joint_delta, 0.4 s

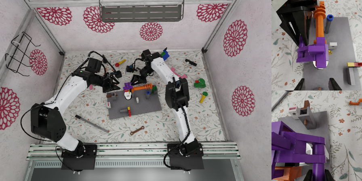R joints 22 141 126 -74 -49 -71, 398 -5 116, -26 71 -66, 96 16 -21, 14. L joints -18 99 78 -43 38 52, 346 78 176, 13 -69 -71, -98 -18 0, 34. Camera -42 -35 905, 44 1 -90, -1 -100 -2

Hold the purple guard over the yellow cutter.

R505495500500512501486 L500500500500500500501
